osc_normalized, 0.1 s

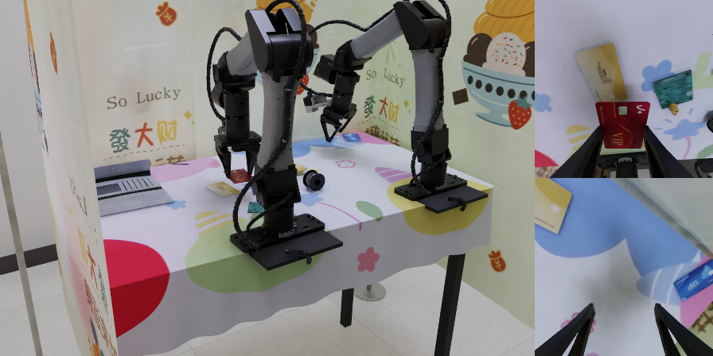R 353 -205 57, 23 -1 -97, 44 -89 12, 75. L 220 199 62, -2 0 -100, -18 -98 0, 52. Camera -823 785 523, 78 -50 -37, -54 -84 0

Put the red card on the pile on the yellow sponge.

[0.028, -0.059, -0.005, 0.011, -0.021, -0.076, -0.62, 0.022, -0.083, 0.002, 0.001, 0.002, -0.114, -0.01]
